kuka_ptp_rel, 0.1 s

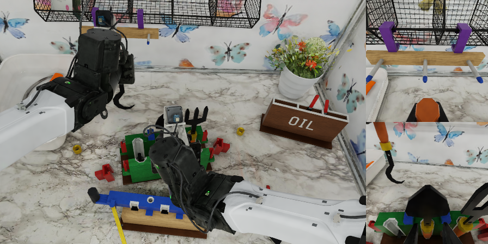R joints 53 96 55 13 39 19, 355 -15 168, 91 16 -37, 17 -99 -2, 31. L joints -28 107 86 -3 -24 -11, 517 110 258, 94 -2 -35, -2 -100 1, 20. Camera 1 -4 698, 59 -7 -80, -3 -100 6

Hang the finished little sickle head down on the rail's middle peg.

R: GRIP(32.4)
L: PTP_REL {A1 -0.02, A2 -0.06, A3 -0.10, A4 0.07, A5 -0.02, A6 -0.01}
L: GRIP(0.0)
